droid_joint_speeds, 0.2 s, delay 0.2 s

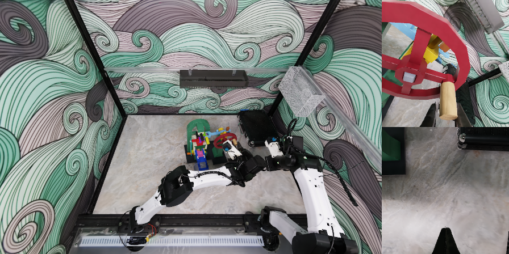R joints -10 59 59 -64 -9 -17, 235 -321 190, 46 6 -88, 14 -99 0, 0. L joints -72 131 108 -8 -67 -76, 319 -181 212, 98 -3 -19, 11 -68 72, 23. Camera -126 57 887, 64 0 -76, 0 -100 0

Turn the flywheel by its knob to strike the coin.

[0.00, 0.00, 0.00, 0.00, 0.00, 0.00, 1.00, 0.02, -0.04, -0.03, 0.00, 0.01, 0.02, 0.76]
